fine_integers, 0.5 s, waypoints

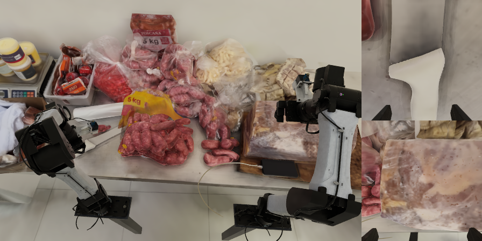R 275 -355 306, 44 0 -90, -1 -100 0, 95. L 238 474 41, 1 0 -100, -78 -63 -1, 64. Camera -159 -8 914, 54 4 -84, 6 -100 0
27513,-35474,30623,30599,-132,7047,9460,23831,47389,4145,-28264,13544,-169,6364

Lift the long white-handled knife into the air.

27515,-35471,30628,30599,-130,7050,9460,23930,46924,1518,-28314,13895,-399,6426
